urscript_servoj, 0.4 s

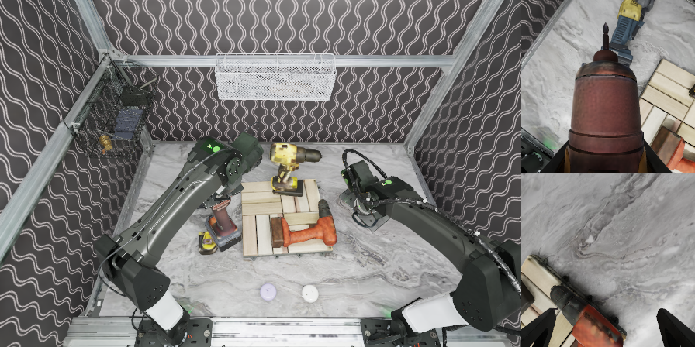R joints 26 84 66 -54 23 74, 315 -234 153, 43 -23 -87, -76 -62 -21, 90. L joints -37 91 104 -93 -28 -68, 282 197 278, 38 31 -87, 58 -81 -4, 51. Camera -134 75 876, 63 0 -78, 0 -100 0
servoj([0.4486, 1.4598, 1.1564, -0.9367, 0.4010, 1.2988]) # right
rq_move(0) # right
servoj([-0.6478, 1.5959, 1.8114, -1.6164, -0.4846, -1.1790]) # left
rq_move(111) # left

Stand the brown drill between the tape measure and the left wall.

servoj([0.5009, 1.5471, 1.2884, -1.1053, 0.3554, 1.4637]) # right
servoj([-0.4643, 1.4609, 1.7688, -1.6259, -0.6490, -1.2424]) # left
rq_move(228) # left
